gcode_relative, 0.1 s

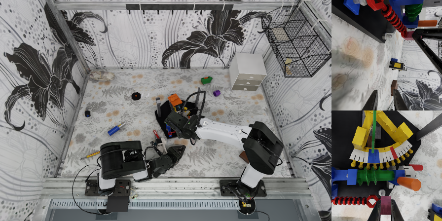R 273 -58 87, 54 -9 -84, 23 -94 26, 15. L 169 -36 49, 64 -70 -32, 21 -24 95, 20. Camera -125 39 903, 52 1 -86, 0 -100 -1

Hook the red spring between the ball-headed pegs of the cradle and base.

T1 G91 G1 X0.0 Y0.0 Z0.0 A0.0 B0.0 C0.0 S0.0
T2 G91 G1 X0.0 Y0.0 Z0.0 A0.0 B0.0 C0.0 S20.4
